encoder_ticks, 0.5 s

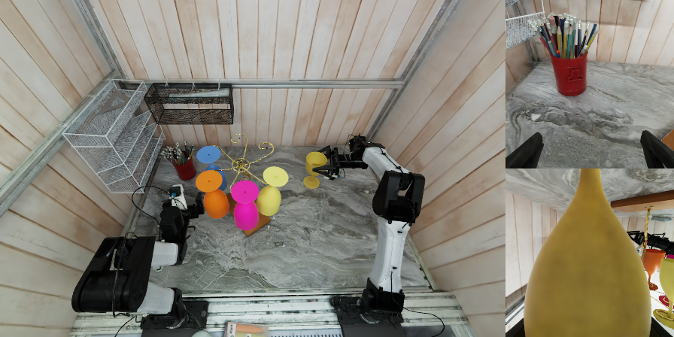R joints -8 138 117 -60 -77 97, 501 -212 166, 17 96 -21, -99 17 -2, 82. L joints 0 88 14 61 -3 -4, 373 313 117, 97 5 -23, 7 -100 6, 93. Camera -51 62 801, 63 -1 -77, -2 -100 0
1958,3616,3379,1363,1169,3156,82,2052,3052,2211,2737,2010,2001,93

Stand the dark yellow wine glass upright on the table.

1956,3626,3384,1339,1142,3142,77,2052,3052,2211,2737,2010,2001,93
